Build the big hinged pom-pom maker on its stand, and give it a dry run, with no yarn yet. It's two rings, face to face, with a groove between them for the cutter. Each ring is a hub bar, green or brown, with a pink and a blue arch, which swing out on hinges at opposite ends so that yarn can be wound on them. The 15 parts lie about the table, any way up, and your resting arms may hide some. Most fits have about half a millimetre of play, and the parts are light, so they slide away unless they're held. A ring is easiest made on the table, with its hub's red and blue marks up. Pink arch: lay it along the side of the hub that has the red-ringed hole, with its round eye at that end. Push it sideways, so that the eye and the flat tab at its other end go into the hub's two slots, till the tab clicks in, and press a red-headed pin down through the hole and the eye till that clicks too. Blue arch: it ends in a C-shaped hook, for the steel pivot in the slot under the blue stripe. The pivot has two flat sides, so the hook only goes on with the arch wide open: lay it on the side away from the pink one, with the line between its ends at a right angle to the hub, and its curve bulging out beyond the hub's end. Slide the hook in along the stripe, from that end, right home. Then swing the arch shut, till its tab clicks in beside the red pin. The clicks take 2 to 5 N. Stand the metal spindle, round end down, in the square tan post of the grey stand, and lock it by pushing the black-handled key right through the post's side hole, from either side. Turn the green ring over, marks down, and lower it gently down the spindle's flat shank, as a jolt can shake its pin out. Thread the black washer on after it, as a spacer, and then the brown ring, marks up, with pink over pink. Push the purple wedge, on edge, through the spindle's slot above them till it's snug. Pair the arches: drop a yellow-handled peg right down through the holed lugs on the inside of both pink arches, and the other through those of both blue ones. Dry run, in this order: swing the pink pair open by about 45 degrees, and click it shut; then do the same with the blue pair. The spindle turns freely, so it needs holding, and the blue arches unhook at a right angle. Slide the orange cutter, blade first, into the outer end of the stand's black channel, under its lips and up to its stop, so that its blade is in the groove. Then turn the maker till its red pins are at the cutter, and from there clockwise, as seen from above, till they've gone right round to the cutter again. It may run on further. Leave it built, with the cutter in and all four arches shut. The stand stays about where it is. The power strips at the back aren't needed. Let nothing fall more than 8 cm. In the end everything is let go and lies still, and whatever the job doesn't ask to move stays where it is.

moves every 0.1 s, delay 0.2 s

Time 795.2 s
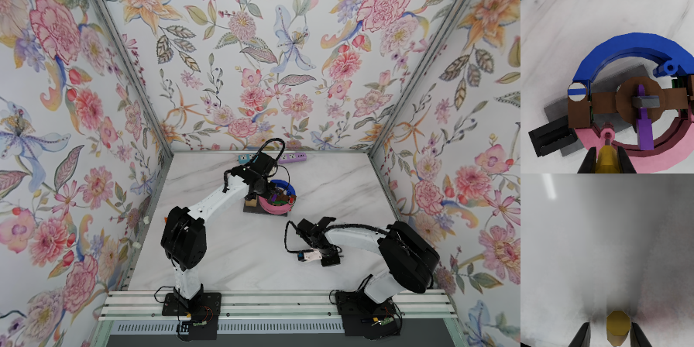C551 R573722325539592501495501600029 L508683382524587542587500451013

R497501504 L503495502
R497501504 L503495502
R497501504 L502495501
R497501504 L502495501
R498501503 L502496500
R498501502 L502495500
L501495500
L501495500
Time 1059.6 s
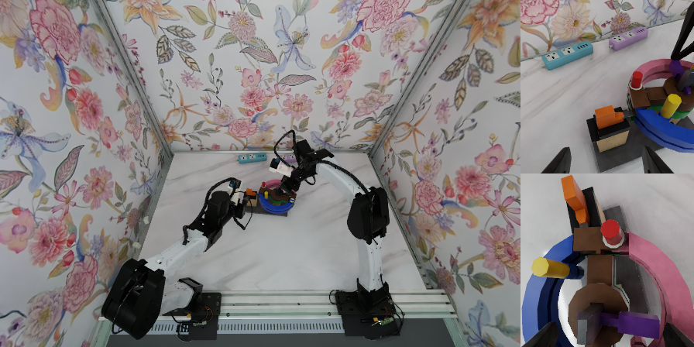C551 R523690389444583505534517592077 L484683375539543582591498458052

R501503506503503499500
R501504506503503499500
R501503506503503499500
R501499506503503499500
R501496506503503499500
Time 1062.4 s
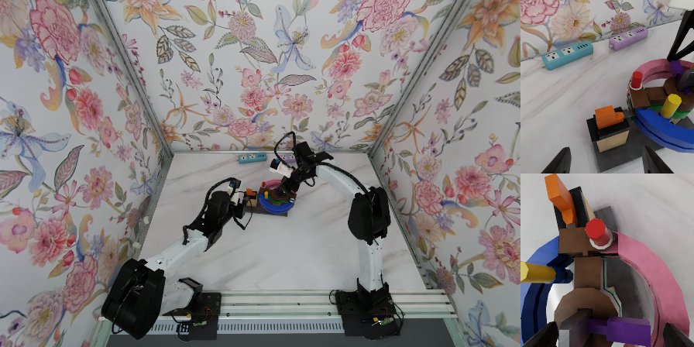C551 R523692391444582509537515592077 L484683375539543582591498458052

R500498501
R500498501
R500498500
R500498500
R500498500
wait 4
R499500499500500500488
R499500498500500500488
R499501497500500500474
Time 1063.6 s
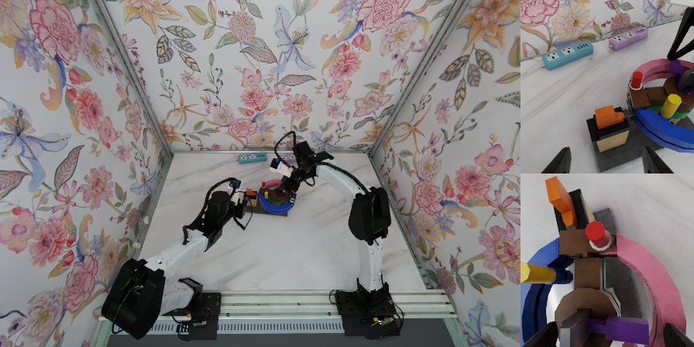C551 R523692391444582510537514592075 L484683375539543582591498458052

R499501497500500500480
R499502498500499499489
R499502500500500499493
R499502500500500499493
R499502500500500499494
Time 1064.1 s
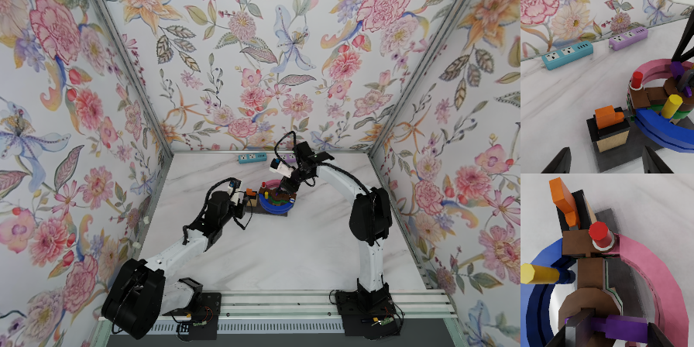C551 R523691390444582510537514592053 L484683375539543582591498458052

R500502501500500499504
R500502501500500499490
hold
R500502500500500499504
hold
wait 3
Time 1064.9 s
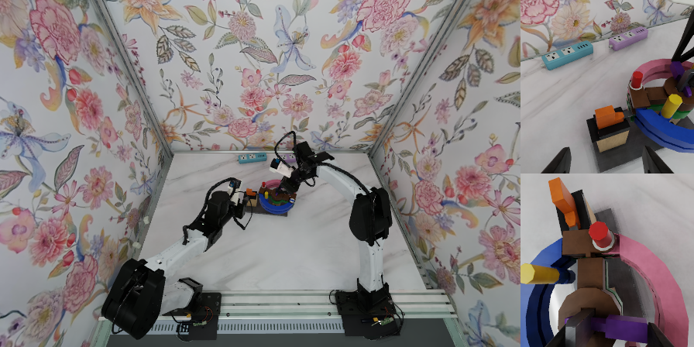C551 R523691390444582510537514592052 L484683375539543582591498458052

hold
R500502501
R500502501
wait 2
R501501501500500500530
R500501501500500500530
R499501500500499500518
R498500499
R498500499
R498500499
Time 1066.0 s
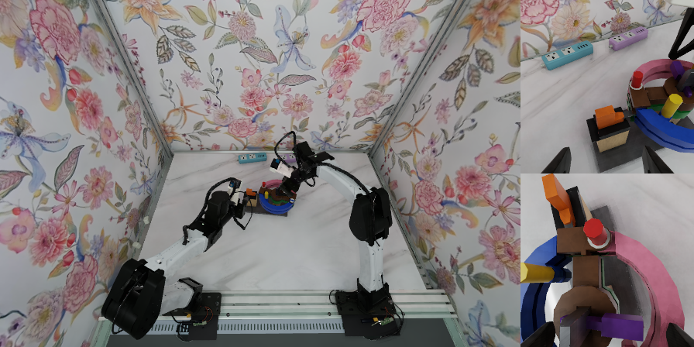C551 R524692391445583511538513591081 L484683375539543582591498458052

R497500499
R497500499
R497500499
R498500499
R497500499
R497500499
R497500498
R498500499
R498500499
R498500499
R497500498
R497500498
R497500499
R498495498500499502500
R498491498501499503500
R498480497503499504500
R498470496505499505500
R500460495508499506500
R501454494509499506500
R513455495511502507500
R524460496512504507500
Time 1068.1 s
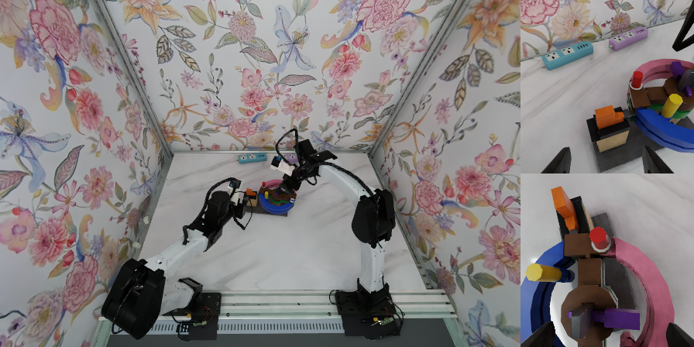C551 R524686391444581515538509592081 L484683375539543582591498458052

R532469498511506506500
R531476502510507505500
R523482504509505505500
R517488503508504504500
R514490502506503504500
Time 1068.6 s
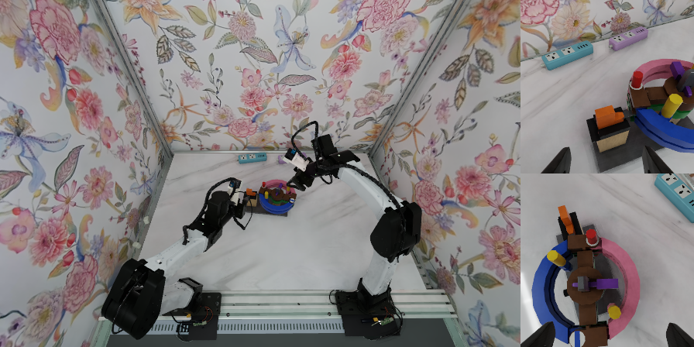C551 R534672389441575530545499589081 L484683375539543582591498458052

R510491502505502503500
R508491502505501503500
R507492501505501503500
R508493500504501503500
R508493500504501503500
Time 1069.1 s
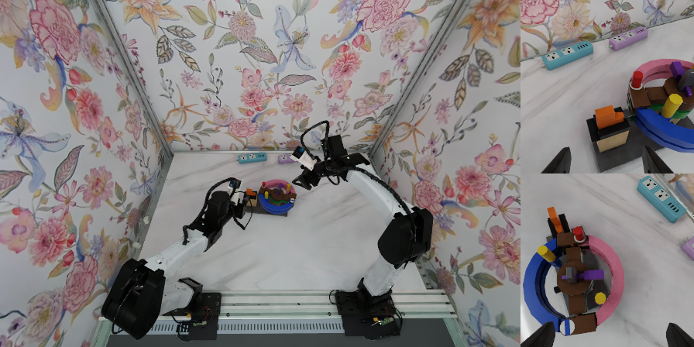C551 R540669390441572537549495587081 L484683375539543582591498458052

R507492501505501503500
R506493500504501503500
R503494500503500502500
R501495500503499502500
R500496500502499502500
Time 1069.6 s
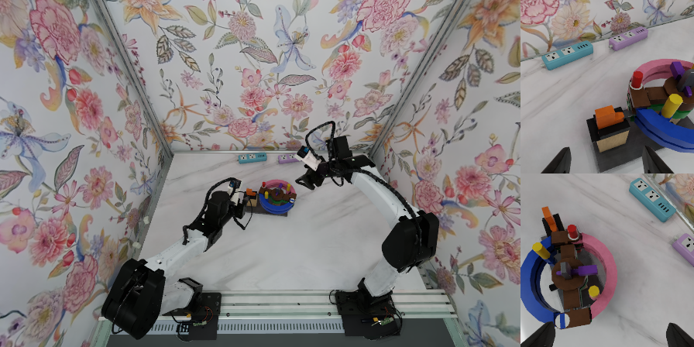C551 R543668390442570540551493586081 L484683375539543582591498458052

R500496500502499502500
R500496500502499502500
R500496500502499502500
R500496500502499502500
R500497500
R499498499
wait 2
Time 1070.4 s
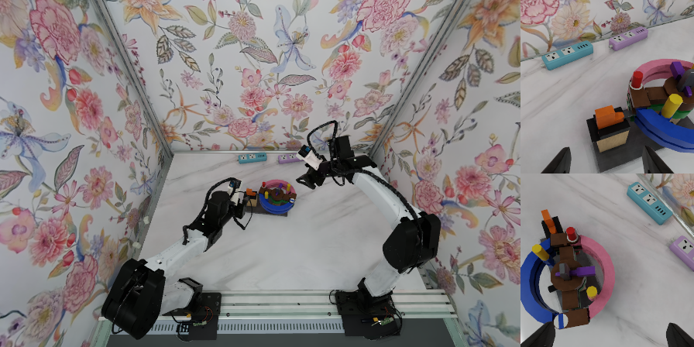C551 R543666390441569541551493586081 L484683375539543582591498458052

hold
hold
hold
hold
hold
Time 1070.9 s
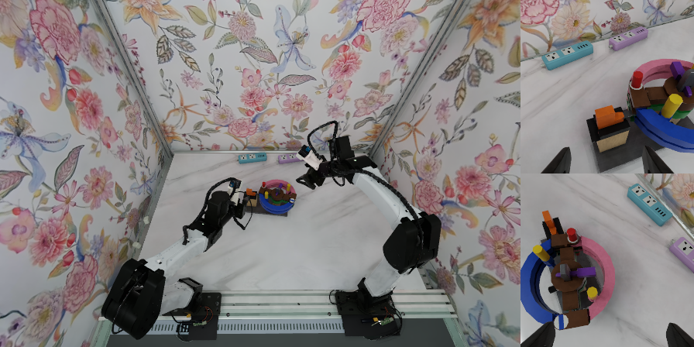C551 R543667390440569541551493586081 L484683375539543582591498458052

hold
hold
hold
hold
hold
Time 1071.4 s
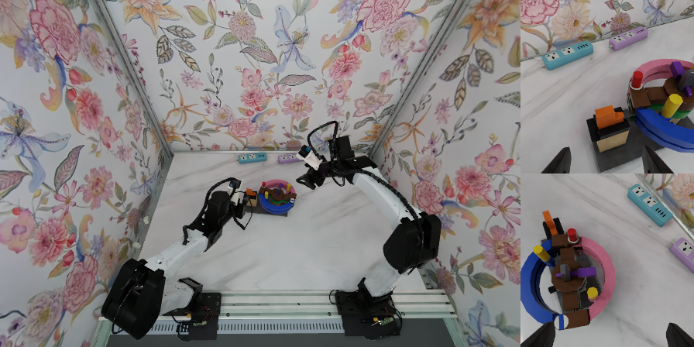C551 R543666390440568541551493586081 L484683375539543582591498458052

hold
hold
hold
hold
hold
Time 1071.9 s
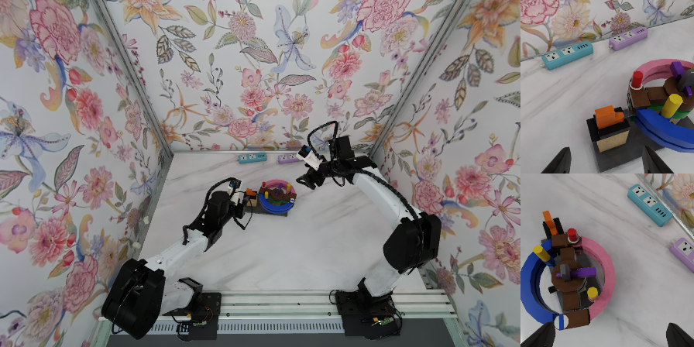C551 R543666390440569541551493586081 L484683375539543582591498458052

done
